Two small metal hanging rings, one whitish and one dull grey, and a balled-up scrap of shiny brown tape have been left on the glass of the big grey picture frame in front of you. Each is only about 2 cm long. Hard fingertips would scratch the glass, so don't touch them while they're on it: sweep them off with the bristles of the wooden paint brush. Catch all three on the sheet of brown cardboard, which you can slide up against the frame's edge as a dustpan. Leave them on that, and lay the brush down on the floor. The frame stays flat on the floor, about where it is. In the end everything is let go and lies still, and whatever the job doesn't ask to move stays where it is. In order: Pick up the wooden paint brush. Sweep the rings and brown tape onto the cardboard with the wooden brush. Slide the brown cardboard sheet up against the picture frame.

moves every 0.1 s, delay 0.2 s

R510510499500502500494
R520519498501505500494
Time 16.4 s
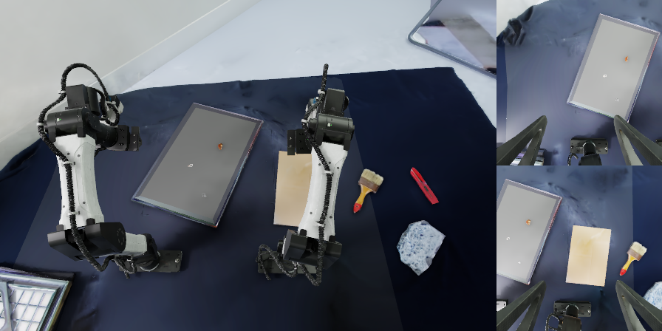C559 R543663365500588547600500500094 L406665369500589546600500500094

R528526497502507499491
R530522498505506499494
R528516500508505498491
R528515502509504498493
R527517503509504498490
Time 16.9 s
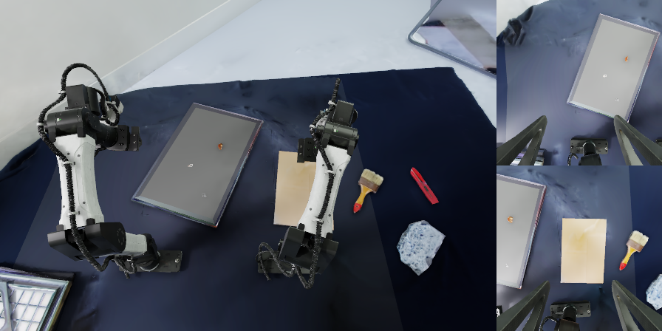C559 R554676362505591542599500489081 L406665369500589546600500500094

R528517503509504498493
R528517503509504497491
R529516504509504497494
R529516504509504497492
R530516505509504497494
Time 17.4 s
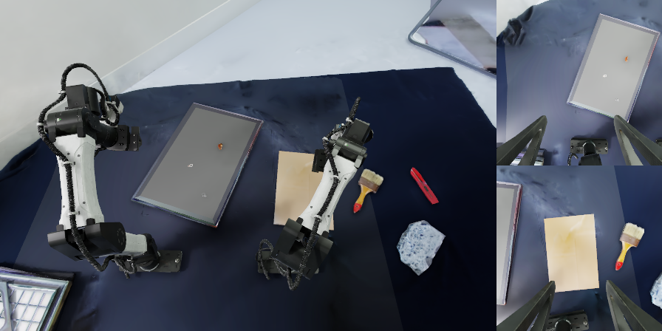C559 R566688361510590543598500478066 L406665369500589546600500500094

R530517505508504497494
R530518505508504497500
R531521506507504497500
R532524506506504498500
R533525506506504498500
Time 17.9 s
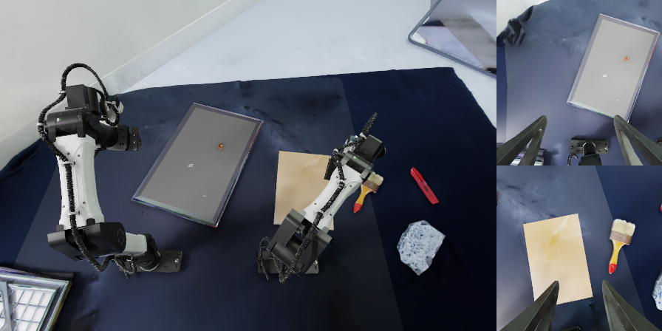C559 R579699359517588545594499467058 L406665369500589546600500500094

R533524506506504498500
R533524505506505497500
R533524506506505497500
R534524505506505497500
R535524505506505497500
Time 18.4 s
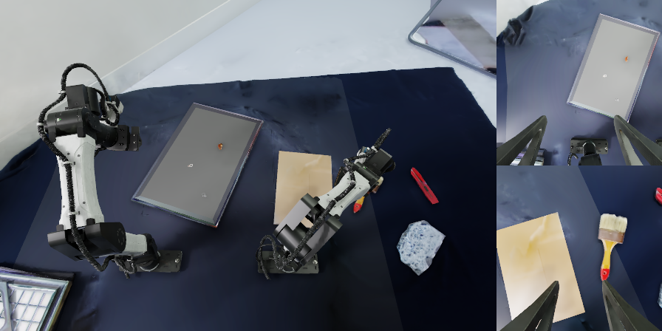C559 R591711358521587545591500458058 L406665369500589546600500500094

R533522505506505497500
R528519505506504497500
R524514505505503498500
R516507505505502498500
R514506505505502499500
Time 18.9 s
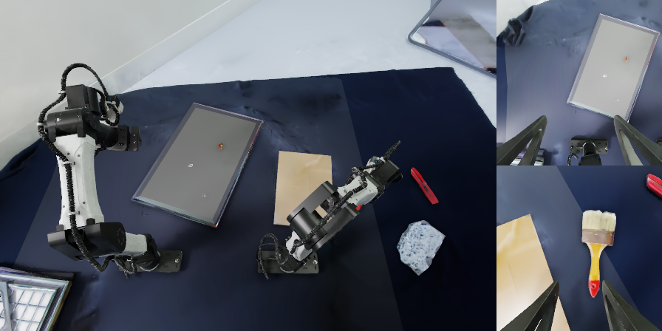C559 R601721358526586545587499451058 L406665369500589546600500500094

R512506504504501499500
R511509502504502500500
R509509502503502500500
R508507502503501500500
R508507502503502501500
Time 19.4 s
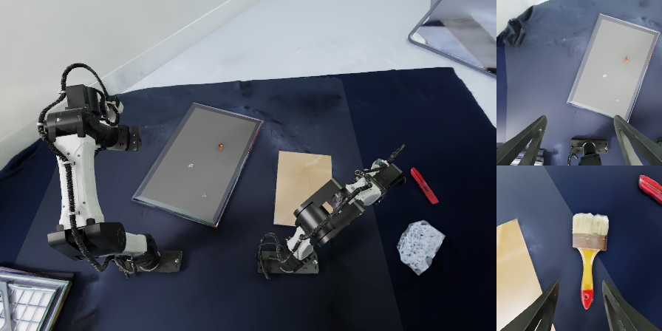C559 R606724358529584546586498449058 L406665369500589546600500500094

R509507501503502501500
R508507501503502501500
R506504502503501501500
R504502502503501501500
R502501502503501501500
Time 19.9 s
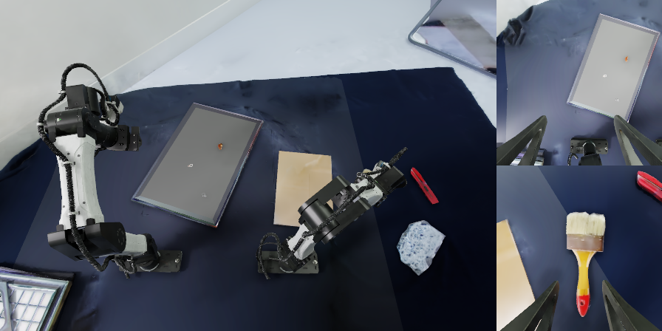C559 R608726358530584545585498447058 L406665369500589546600500500094

R502500502503501501500
R501501502503501501500
R501501502503500501500
R500501501
R499502501
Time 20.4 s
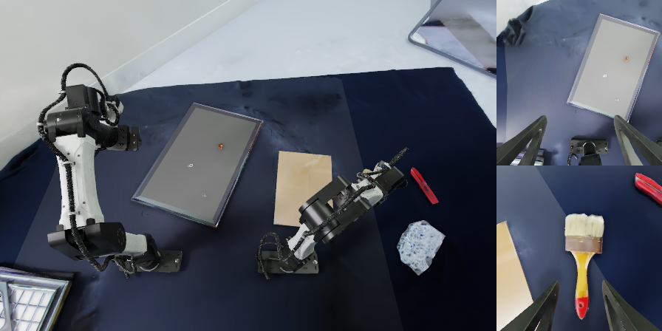C559 R609725358531583546585498447058 L406665369500589546600500500094

R498502501
hold
hold
hold
hold
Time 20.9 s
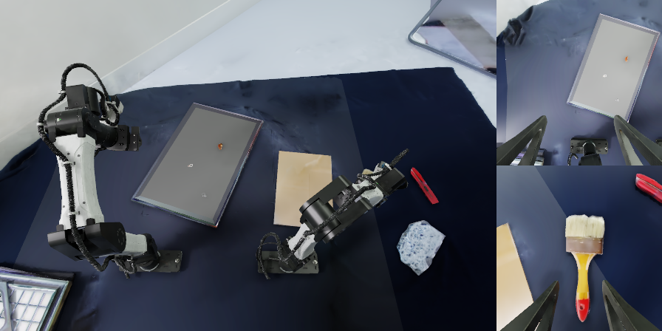C559 R609726358530583548585500447058 L406665369500589546600500500094

R501509499
R502516498499501500500
R503521498
R503515498
R506509499
R507505500
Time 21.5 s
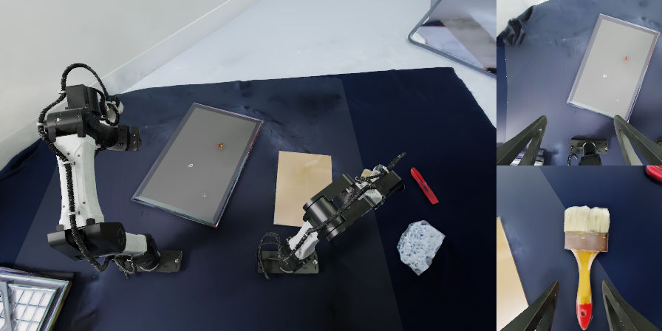C559 R608733358528584547585501447058 L406665369500589546600500500094

R506507499
R504508498
R504506498
R504505499
R504505500
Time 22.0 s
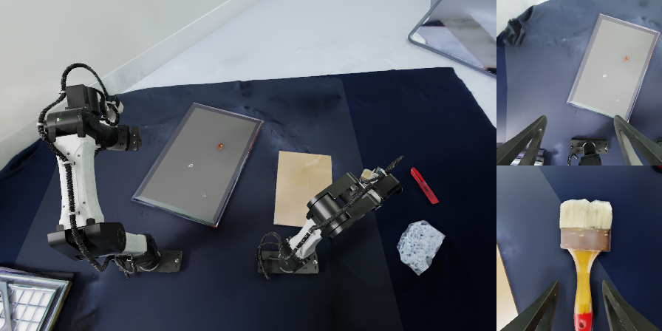C559 R608736358529584547585501447058 L406665369500589546600500500094

R503507499
R502505499500500499460
R502502499500500499460
R503499499500500499462
R503499499500500499478
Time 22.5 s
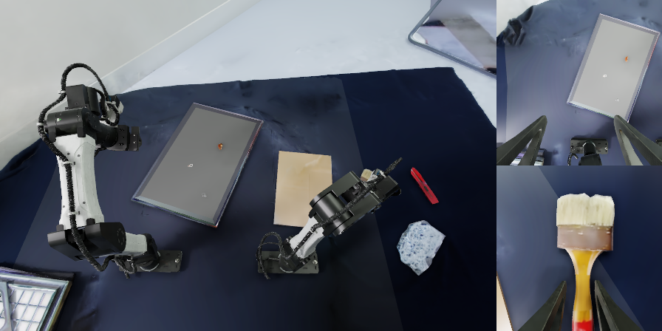C559 R609738358529583547585501447023 L406665369500589546600500500094

R503499499500500499478
R503499499500500499478
R502499500
R502499500
R502499500
R502499500
R502499500
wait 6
R496487500
R492474500
R480470502
R469468503500499499490
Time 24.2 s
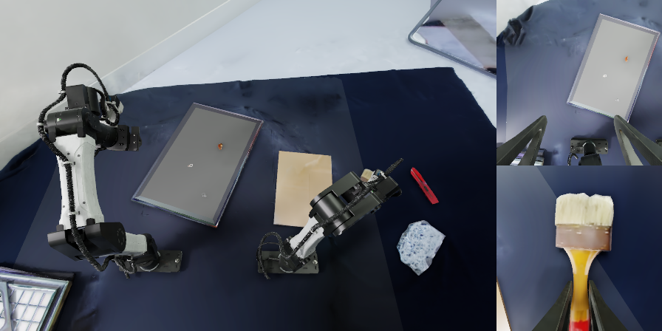C559 R609738357529583547584501446022 L406665369500589546600500500094

R459474505500498499490
R450486501
R448493498498500504490
R450493497498501504490
R454490499499502502490
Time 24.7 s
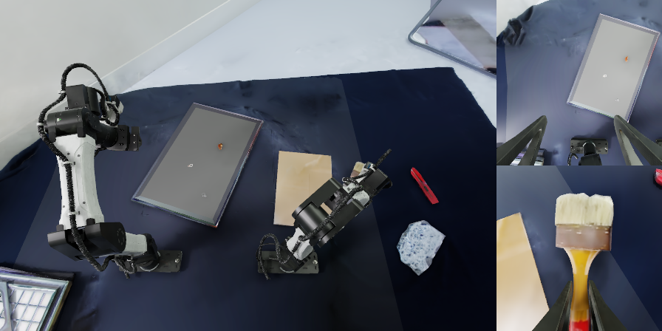C559 R595729360528582549588499452022 L406665369500589546600500500094

R454490499499502502490
R454492498499503502490
R455493496499503502490
R456494494499504502490
R457495493499504501490
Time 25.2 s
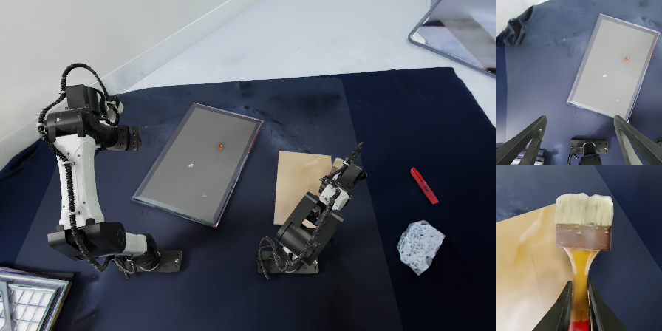C559 R575726363524582552590500457022 L406665369500589546600500500094

R458496492498505501490
R459497490498505501490
R461498488498505501490
R462498486498506501490
R463499485498506500490
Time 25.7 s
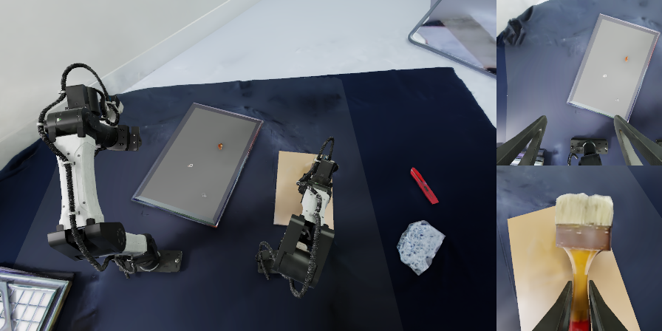C559 R556725364521582553593501462022 L406665369500589546600500500094

R464500484498506500490
R465502482499507499490
R467502481499508499490
R469503480499508499490
R472502481499508498490
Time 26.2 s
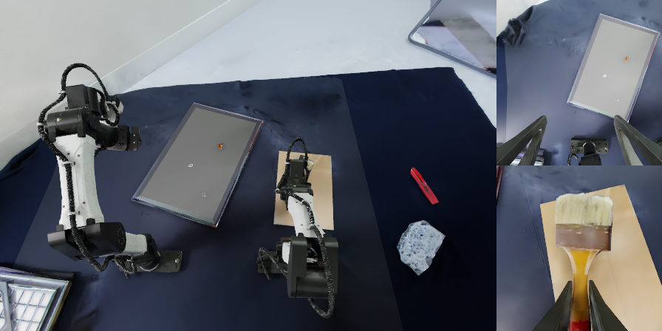C559 R537725362517583553595501468022 L406665369500589546600500500094

R473502480500509498490
R473503480500509497490
R474503481500509497490
R476503483500509497490
R476498487502509497490
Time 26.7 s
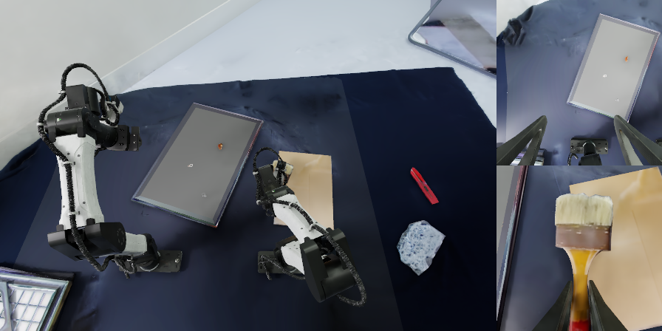C559 R521728357515584553596502471022 L406665369500589546600500500094

R473494491503508497490
R471491493504508497490
R475491494505508497490
R487491496505508497490
R495497497505508496490
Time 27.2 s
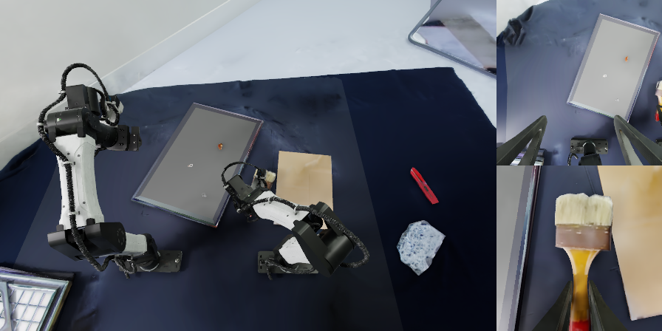C559 R503731352513585551596502472022 L406665369500589546600500500094

R500501499504507495490
R499504499504506495490
R498501501505505496490
R498495505506505498490
R500494506507504498490
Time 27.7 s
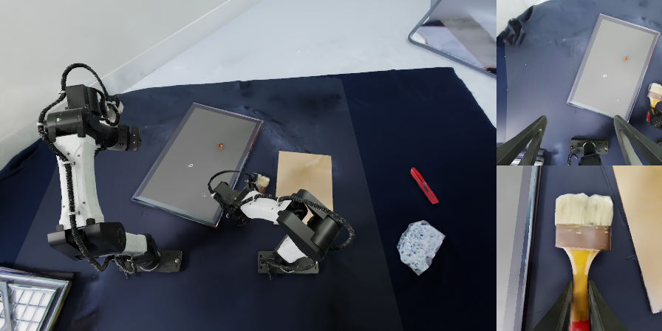C559 R501735350517586549595499469022 L406665369500589546600500500094

R501495506506504498490
R502497506506503497490
R503499504505503497490
R504500503505503497490
R505500501504502496490
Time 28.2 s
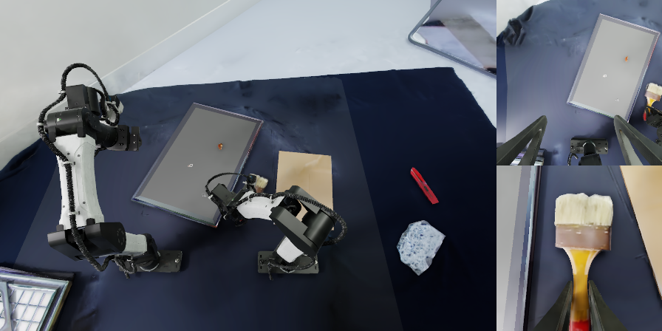C559 R499737351516585551595501468022 L406665369500589546600500500094

R507500500504502496490
R508499499503502496490
R508499498502502496490
R510499497502502495490
R510499496502502495490
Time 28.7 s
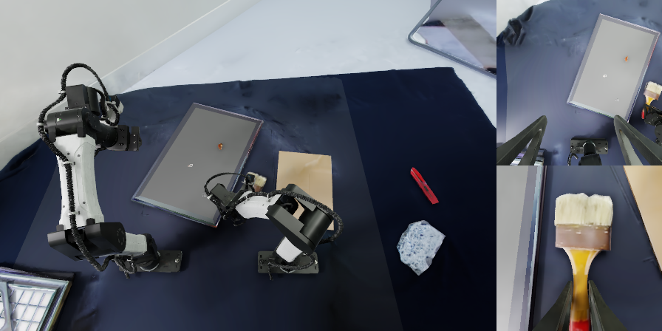C559 R497737352516584552595503467022 L406665369500589546600500500094

R510499496501502495490
R510499497501502496490
R509499498501502496490
R507499498500501497490
R505499498
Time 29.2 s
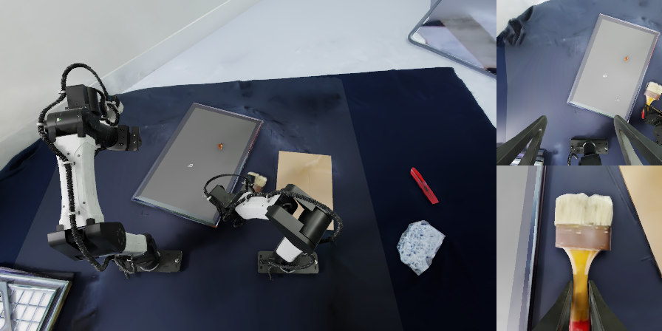C559 R499737352519582554594501466022 L406665369500589546600500500094

R502499499
hold
hold
hold
hold
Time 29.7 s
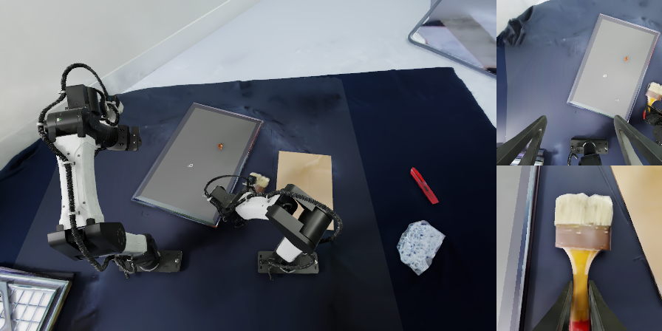C559 R500737351520582553594499465022 L406665369500589546600500500094

R499499501500500500535
R499499501500500500535
R499499501500499501527
hold
hold
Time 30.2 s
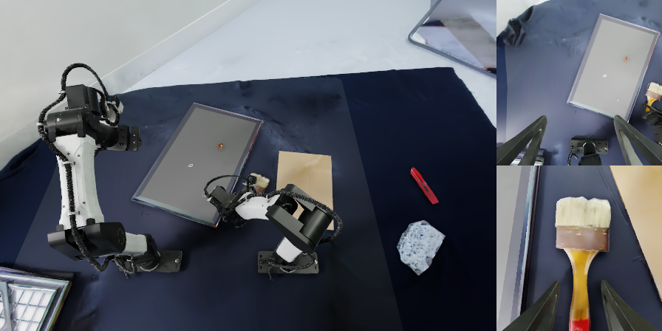C559 R500737351521582553594499465056 L406665369500589546600500500094

R498500499
R498500499 L512508498502501500495
L523515496503503499495
R500487500 L532521494505503499493
R500475499 L533518495508502499495
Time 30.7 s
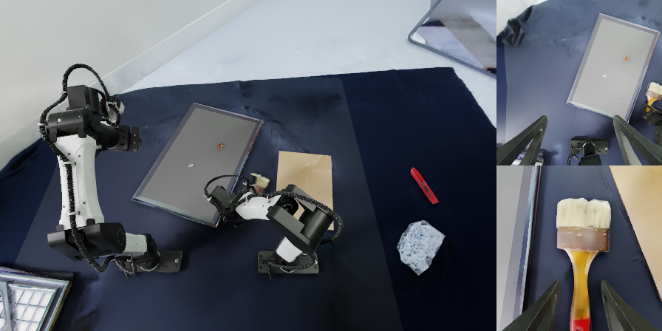C559 R500736351520582554594500466056 L411669367503589545600499496089

R509471501496494499500 L532516498510500499492
R517472504494490498500 L530516500510500499494
R528480505491485496493 L530517501510499499492
R533488503488480494493 L529517502510498499495
R536495501486475493491 L530516502510498499493
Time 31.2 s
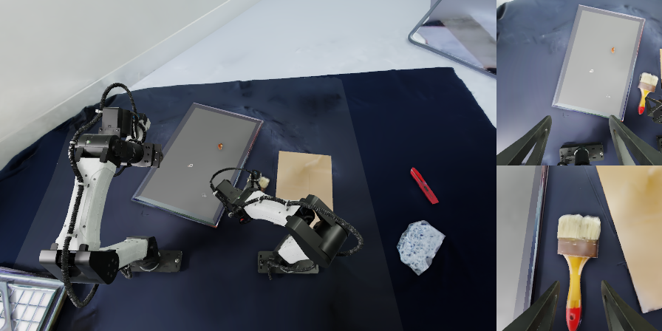C559 R506727353517582554595501469053 L425678363507587549599499488078

R536501498484472492495 L529516503511498498495
R534502498484470493493 L529516503511497498492
R530501499484468494495 L529516503511497497494
R528499500485467496493 L529514503511497497492
R526496502486467498495 L529514504511497497495
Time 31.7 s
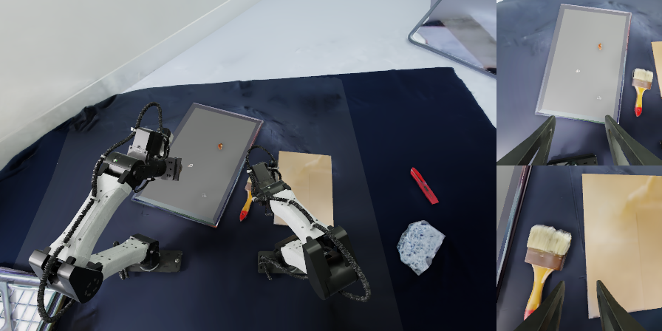C559 R527725355515590542599488492040 L441689360511583554598499481065

R524491506488466499493 L530514503511497497494
R524488510490466500495 L530515503511497496500
R524491509490466500493 L530515504511497496500
R526494507490467500495 L531516504511497496500
R527495505490468500493 L532516504511497496500
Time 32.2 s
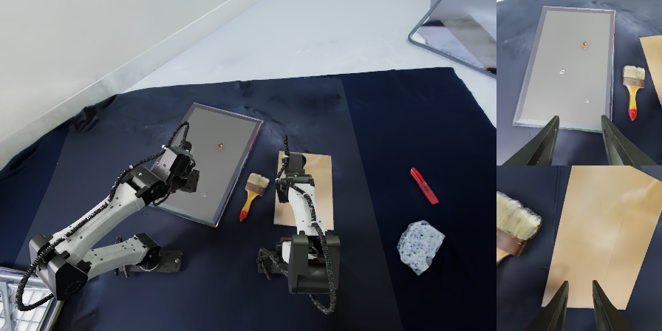C559 R543723354510595529596483522029 L454698357515579559597500475059

R529495505490468501495 L533518504511497496500
R530496504491469501492 L532518504511497496500
R531498502491469501495 L533517504511497496500
R531500500490470501493 L534517504510497495500
R532500499490470501495 L534516504510498495500
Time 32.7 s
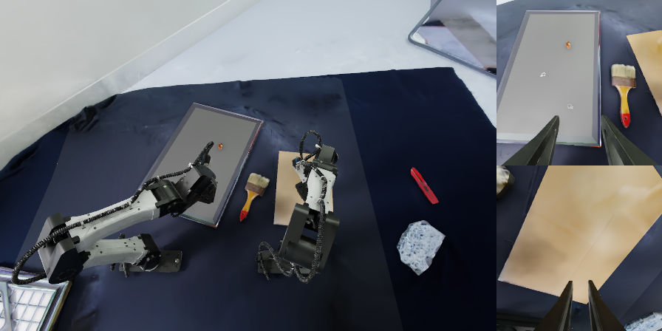C559 R558723354507598518586485549019 L467707355519575564596501471059

R534501499490471501493 L534517503510498495500
R535502497490472500495 L534517502510498495500
R537503495489473499495 L534517501510499495500
R538503494489473499500 L534517501510499494500
R526502496492480500500 L522509503509498495500
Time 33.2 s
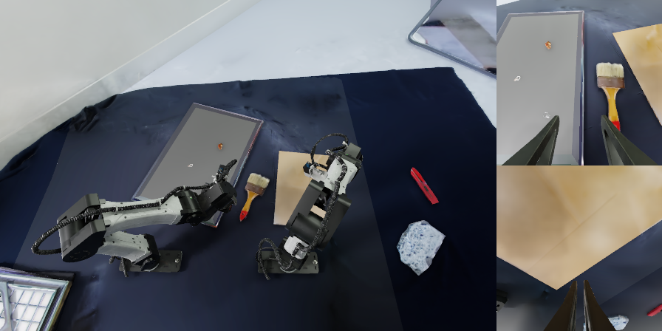C559 R574724352506600506564492576006 L483718352523569568594502466059

R524502496492481500496 L520508503508498495500
R521503496492483501500 L519507503508497495500
R524504497492484501500 L520510501507498497500
R517504497493489502500 L513507501506498497500
R507503499495492503500 L512501503506498496500
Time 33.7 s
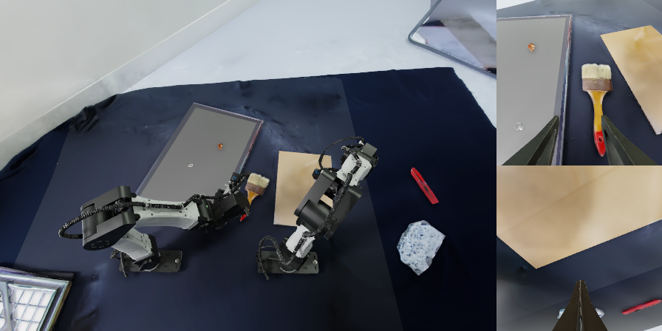C559 R584724350510600499549496587000 L491723351526565571593502464059

R501502500497496504500 L512500504506498496500
R500503500498498504500 L511504502505498498500
R499503501498499504500 L510504502505498498500
R500503501498499504500 L510500502505498497500
R499503501499500503500 L510498503505498497500
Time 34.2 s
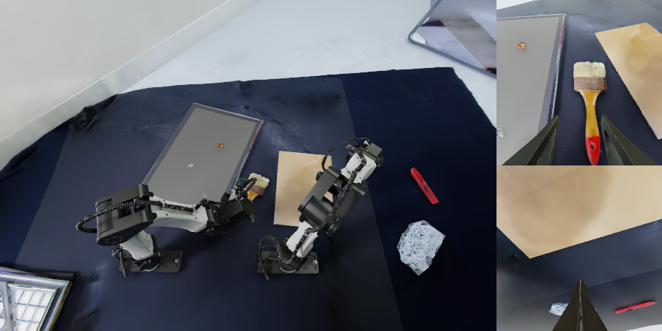C559 R586724350510599497543499590000 L495727351528563573593502462059

R499502500 L510499503505498497500
R498501500 L510499503504498497500
L509497503504498497500
L507494503504498497500
L506493504504497497500
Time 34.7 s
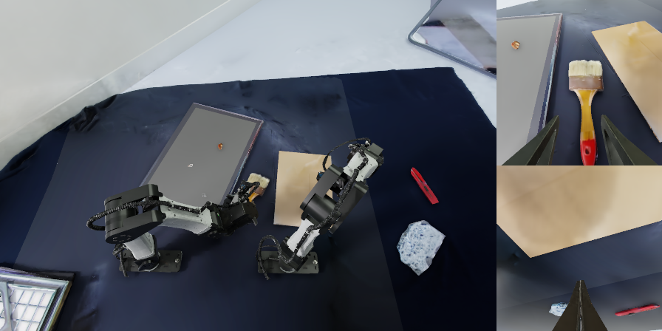C559 R586725349509600495543501590000 L497729350529562573592502462059

L505493504503497498500
L504494504503497498500
L504495503503497498500
L502497502502498499500
L501498502
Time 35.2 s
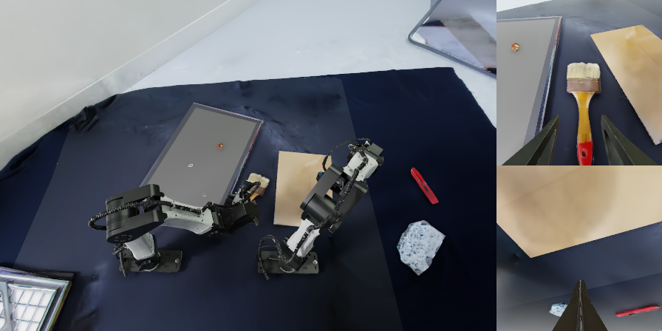C559 R586725349508600495543501590000 L498727351529560575593502463059

L501498502
hold
hold
hold
hold
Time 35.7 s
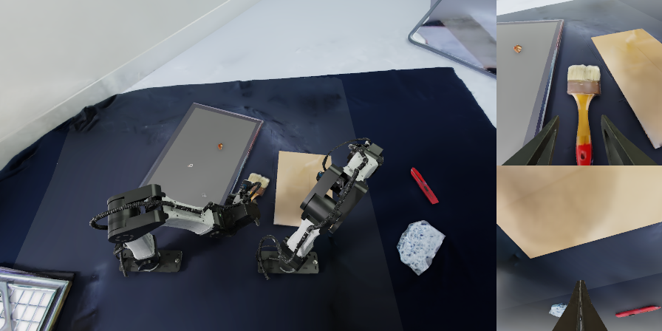C559 R586725350508600495543501590000 L498727351528559576593501464059

hold
R501511500 L502512500
R501521501 L503521501
R501522501 L503521501
R499526499500501500500 L502518500500499500500
R499525498 L501513500
R499525499 L500513500
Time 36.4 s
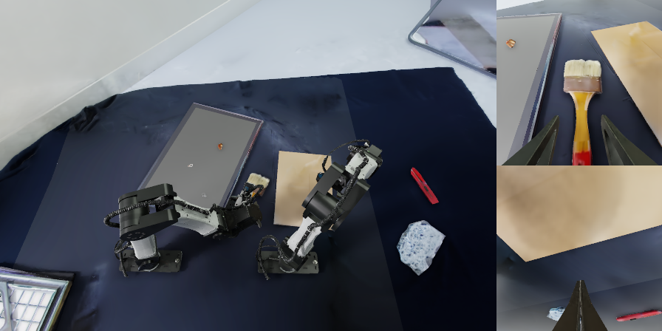C559 R587730350508600495543501590000 L500733352528559576593502464059

R499521499 L499509499
R499518499 L498508499
R499516499 L497509498
R498516498 L496511498
R498517497 L495510498
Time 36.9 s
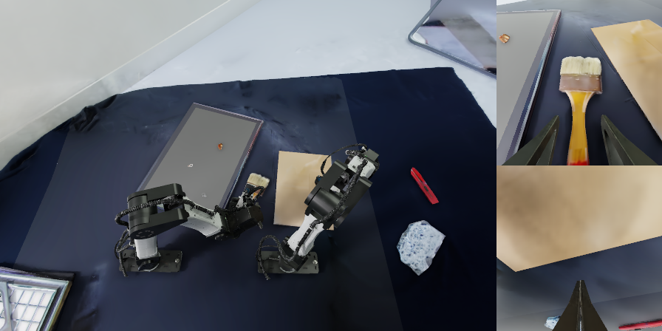C559 R587734350508600495543501590000 L501736352528559576594501465059

R497517497 L494507497
R497516497 L494506497
R497513497 L493506497500500502460
R497510497 L493506497500500502460
R497509496 L493506497500500502461
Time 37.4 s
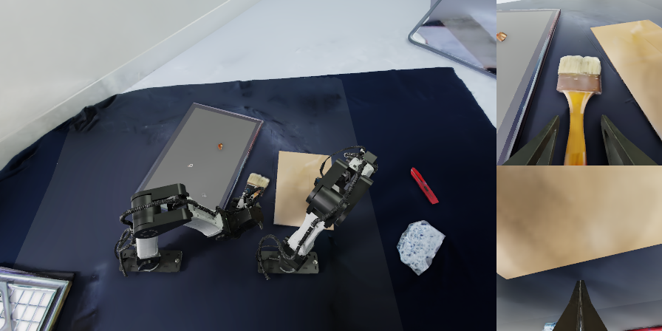C559 R587738351508600495543501590000 L502737352528558576594500465040

R496508496 L493507496499501502478
R497507496 L493507497499501503479
R499503499 L493507497499501503479
R499503499 L493507497499501504490
R499503499 L494507497499501504490
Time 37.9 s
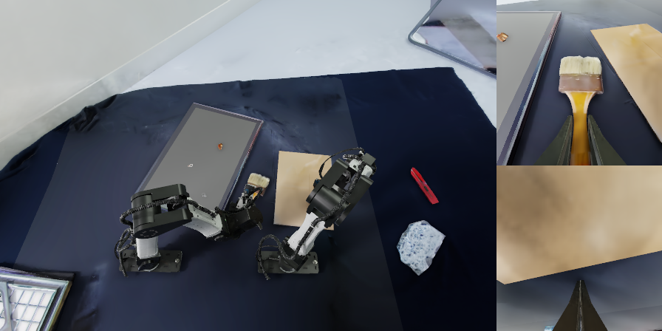C559 R587739350508600495543501590000 L502736352529557577594498465022

R499503499 L494507497498501505490
R499503499 L494507497498501505490
R499503499 L495507497498501504490
R499503499 L495506498498501504490
R499503499 L495506498498501504490
R499503499 L495506498498500504490
R499503499 L495506498498500504490
R499503499 L496505498499500503490
R499503499 L496505498499501503490
R499503499 L496505498499500503490
R499503499 L496505498499500503490
R499503499 L496505498499500503490
R499503499 L496505498499500503490
R499503499 L496505498499500503490
R499503499 L496505498499500503490
R499503499 L496504498499500503490
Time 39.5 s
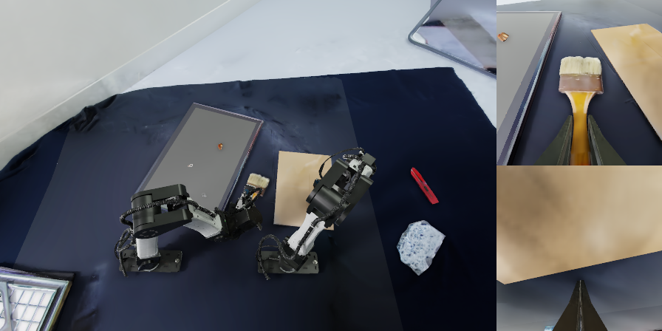C559 R587739350508600495543501590000 L501737352529557577594499465022

R499503499 L497504498499500503490
R499503499 L497504498
R499503499 L497504499
R499503499 L497504499
R499503499 L497504499
R499503499 L497504499
R499503499 L497504499
R499503499 L497504499
R499503499 L497504499498501502514
R499503499 L497504499498501502512
R499503499 L497504499498501502510
R499503499 L502500500
R499503499 L503500500
R499503499 L503500500
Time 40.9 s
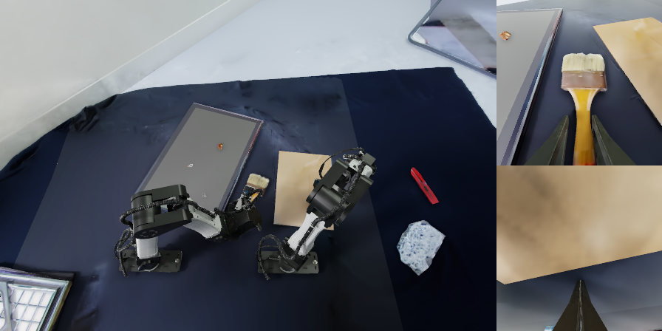C559 R587739350508600495543501590000 L500738352527558577594501466033

R499503499 L502500499499499499500
R499503499 L503501498
R499503499 L503501499
R499503499 L503501499
R499503499 L503501499500500500467
R499503499 L503501499500500500467
R499503499 L503501499500500500478
R499503499 L503501499500500500478
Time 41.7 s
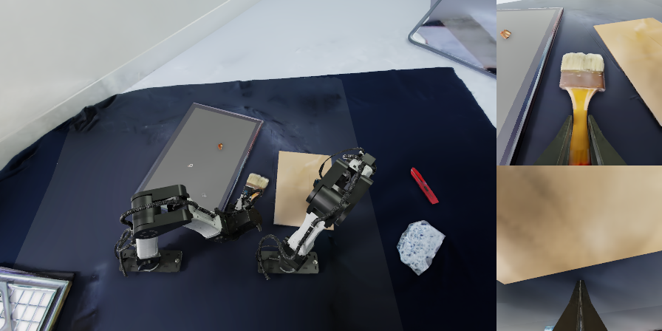C559 R587739350508600495543501590000 L500738352527558577594501466023

R499503499 L503501499500500500478
R499503499 L503501499
R499503499 L502501499
R499503499 L502501500
R499503499 L502501500
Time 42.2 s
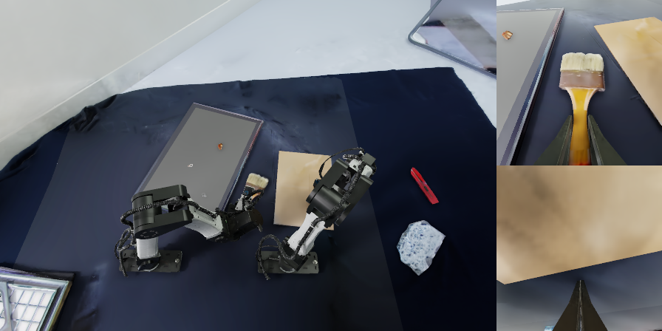C559 R587739350508600495543501590000 L500738352526558577594502467023

R499503499 L502500500
R499503499 L502500500
R499503499 L502501500
R499503499 L502501500
R499503499 L502501500
R499503499 L502500500
R499503499 L502501500
R499503499 L502501500
R499503499 L502500500
R493503500 L502486500
R487503500 L502471500
R483503501 L497463504499503499490
R478503502 L493457509499505498490
R474503504 L488460521500510497490
R472503505500501503500 L482463532501512496490
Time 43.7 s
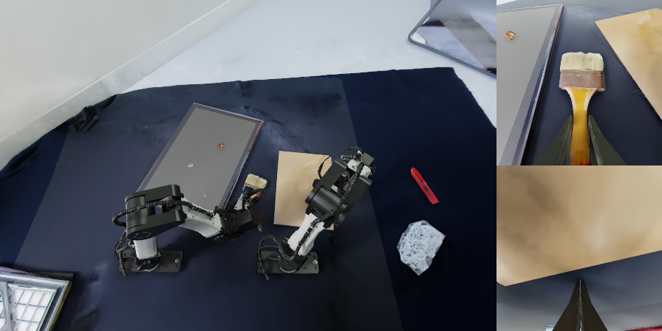C559 R585739351511599495544499590000 L496735350524565572592508462023

R471503506500501504500 L480465538502515495490
R470503506500501505500 L484465537503518495490
R469503506500501505500 L483466538504520495490
R468503506500501505500 L477467542506518496490
R468503505500501506500 L472468545507516498490
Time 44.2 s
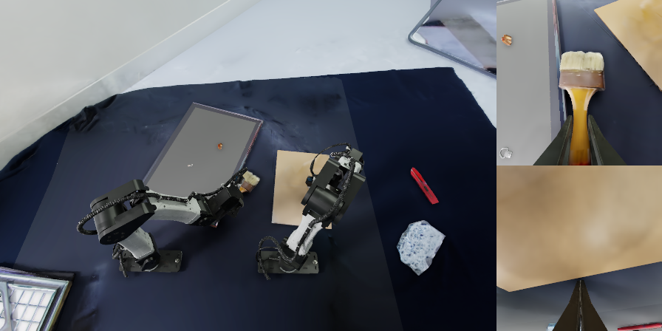C559 R579739355513599495544499590000 L485731359536573558582504443023

R468503505500501506500 L470471543507517500490
R468503504500501506500 L477470537506521499490
R467503504500501506500 L480467537506522499490
R467503504500501507500 L478466538507522500490
R467503503500501507500 L479467539508523500490
